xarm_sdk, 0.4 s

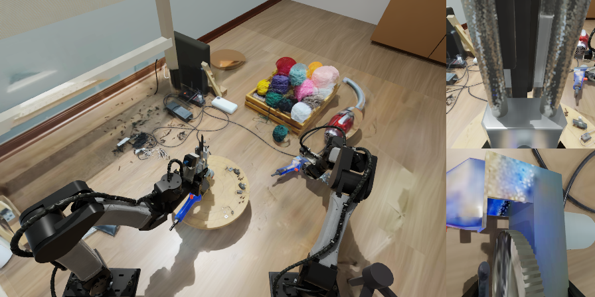R 501 -480 -66, 38 1 -92, 63 -73 25, 65. L 339 30 157, 86 -47 -20, -48 -87 -1, 38. Camera -116 -35 838, 63 -1 -78, 2 -100 3
right.set_servo_cartesian([500.8, -479.9, -66.5, 164.6, -16.8, 45.1])
right.set_gripper_position(591)
left.set_servo_cartesian([338.8, 29.7, 156.7, -178.0, -78.5, -31.0])
left.set_gripper_position(346)

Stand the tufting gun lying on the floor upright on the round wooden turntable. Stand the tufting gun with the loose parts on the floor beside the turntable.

right.set_servo_cartesian([536.3, -486.2, 4.2, 156.1, -22.5, 48.5])
right.set_gripper_position(218)
left.set_servo_cartesian([340.4, 28.3, 187.8, -184.5, -83.1, -24.8])
left.set_gripper_position(0)
